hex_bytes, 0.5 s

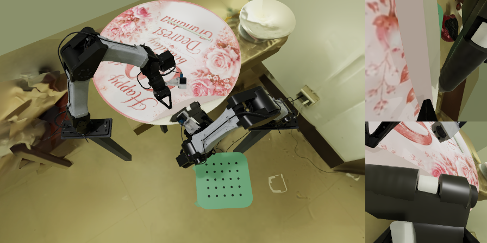R 48 809 318, -7 46 88, 70 -60 37, 69. L -72 822 378, 39 68 -63, 16 -72 -68, 0. Camera 863, -2 94 35, 100 2 0

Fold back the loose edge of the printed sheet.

8008028078018147F8737800800800800800800FFF
